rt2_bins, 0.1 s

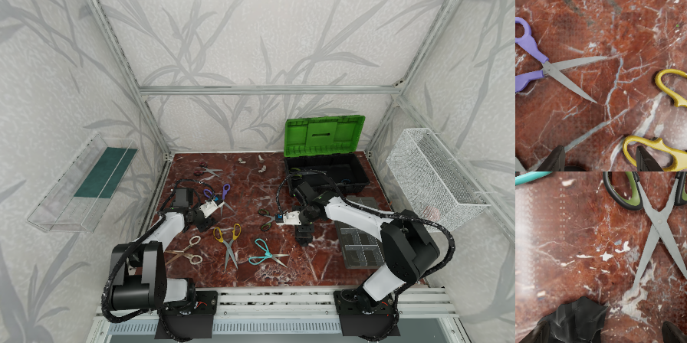R 263 -91 68, 12 27 -95, 99 3 13, 80. L 301 253 74, 43 -37 -82, -78 -62 -12, 50. Camera -111 52 879, 63 1 -77, 0 -100 -1

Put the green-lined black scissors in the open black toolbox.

0 138 136 132 141 127 127 63 122 145 131 116 115 149 115
